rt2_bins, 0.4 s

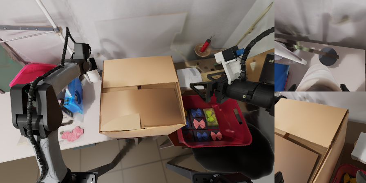R 336 -191 489, 62 53 -58, 52 -83 -21, 93. L 592 326 255, 62 23 -75, 34 -94 -1, 53. Camera 112 31 850, 45 0 -89, 0 -100 0

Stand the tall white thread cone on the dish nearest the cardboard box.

0 128 128 128 128 128 128 1 161 124 122 128 129 128 221
